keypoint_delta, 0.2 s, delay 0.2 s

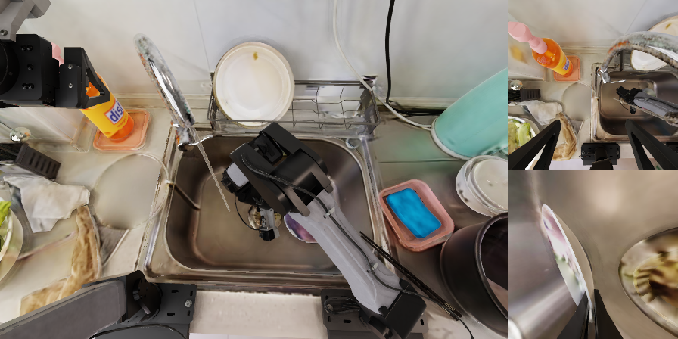R 97 704 205, 69 72 -1, -71 68 19, 7. L -264 230 232, 3 88 47, 100 -2 -2, 92. Camera 750, -1 90 44, 100 1 0

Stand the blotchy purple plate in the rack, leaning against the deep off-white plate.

R506404497456541494463524499 L500500500
